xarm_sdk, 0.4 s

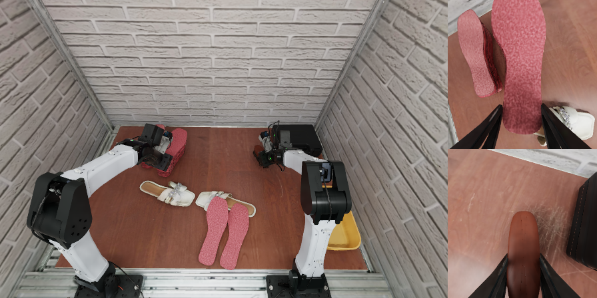R 511 -252 51, 58 23 -78, 37 -93 0, 43. L 436 201 116, 47 1 -88, -34 -92 -19, 56. Camera -52 -57 802, 63 -1 -78, 0 -100 1
right.set_servo_cartesian([511.0, -252.5, 51.3, -180.0, -38.3, 21.6])
right.set_gripper_position(390)
left.set_servo_cartesian([436.4, 200.9, 116.1, -167.7, -25.6, -25.6])
left.set_gripper_position(515)

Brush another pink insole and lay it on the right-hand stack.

right.set_servo_cartesian([511.0, -252.3, 51.2, -179.9, -38.3, 21.6])
right.set_gripper_position(258)
left.set_servo_cartesian([453.2, 205.7, 101.4, -166.8, -27.8, -22.9])
left.set_gripper_position(418)
